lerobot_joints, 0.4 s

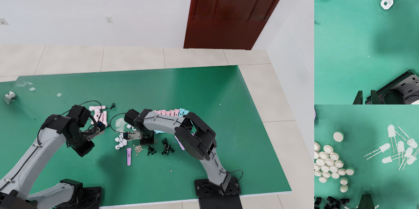R joints 52 122 86 -54 1 -37, 242 -4 14, 0 -2 -100, 100 -2 0, 2. L joints -17 70 59 -79 0 28, 171 255 145, -1 0 -100, -71 -70 1, 12. Camera -85 -31 900, 52 -3 -85, -7 -100 0
{"right_j1.pos": 52.0, "right_j2.pos": 121.9, "right_j3.pos": 85.6, "right_j4.pos": -54.4, "right_j5.pos": 0.9, "right_j6.pos": -37.1, "right_grip.pos": 2, "left_j1.pos": -17.4, "left_j2.pos": 69.9, "left_j3.pos": 58.7, "left_j4.pos": -79.4, "left_j5.pos": 0.0, "left_j6.pos": 27.6, "left_grip.pos": 13}

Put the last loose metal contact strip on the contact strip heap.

{"right_j1.pos": 51.9, "right_j2.pos": 121.5, "right_j3.pos": 85.6, "right_j4.pos": -54.4, "right_j5.pos": -0.1, "right_j6.pos": -37.2, "right_grip.pos": 0, "left_j1.pos": -17.4, "left_j2.pos": 69.9, "left_j3.pos": 58.7, "left_j4.pos": -79.4, "left_j5.pos": 0.0, "left_j6.pos": 27.6, "left_grip.pos": 13}
